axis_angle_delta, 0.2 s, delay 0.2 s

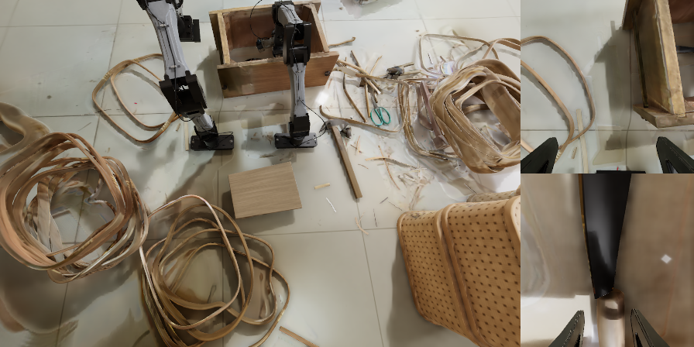R 490 -139 30, 3 0 -100, 100 2 3, 43. L 274 243 319, 47 1 -88, 1 -100 -1, 92. Camera -414 5 898, 28 -3 -96, -4 -100 2

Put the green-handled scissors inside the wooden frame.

right position: 0.3 -0.1 10.4; rotation: 0.14 -0.99 -0.03 9.7; gripper: 4.4
left position: 0.0 0.0 0.0
